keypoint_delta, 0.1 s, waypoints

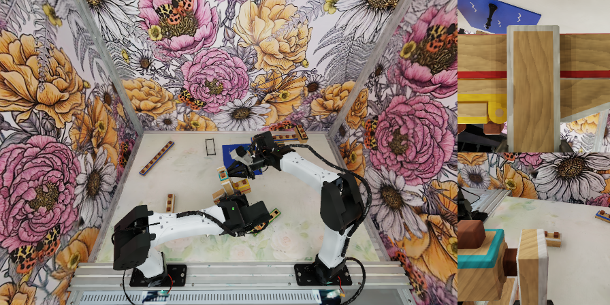R 6 647 436, -93 27 -25, -26 1 97, 15. L 13 681 367, -12 47 87, -94 24 -26, 31. Camera 866, 1 77 64, 100 -1 0

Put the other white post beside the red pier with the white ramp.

R498497492496500514504499484 L496499508529493508471508492
